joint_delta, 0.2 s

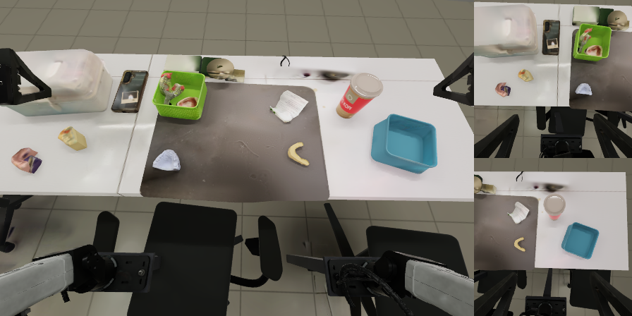R joints -12 77 99 -83 -7 -11, 281 -346 311, 49 2 -87, 3 -100 -1, 94. L joints 14 77 97 -84 7 10, 271 357 301, 45 -1 -89, 3 -100 2, 94. Camera 59 8 546, 40 0 -92, 2 -100 1

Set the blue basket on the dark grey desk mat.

R491508485506507424493
